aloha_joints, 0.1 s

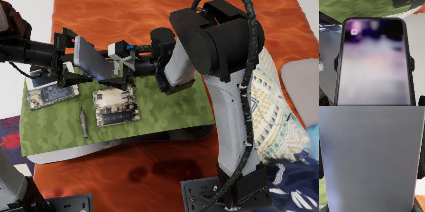R joints 17 134 51 66 -66 -26, 365 66 157, 10 99 -12, 98 -8 17, 80. L joints 7 124 79 -60 66 -63, 360 98 195, 0 -92 -39, 98 -7 16, 93. Camera -14 -4 689, 42 -12 -90, -13 -99 7
[0.119, 2.163, 1.373, -1.055, 1.155, -1.098, 1.00, 0.300, 2.340, 0.896, 1.148, -1.151, -0.446, 0.86]

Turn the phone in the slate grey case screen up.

[0.114, 2.154, 1.374, -1.050, 1.169, -1.101, 0.57, 0.300, 2.340, 0.896, 1.149, -1.149, -0.445, 0.41]
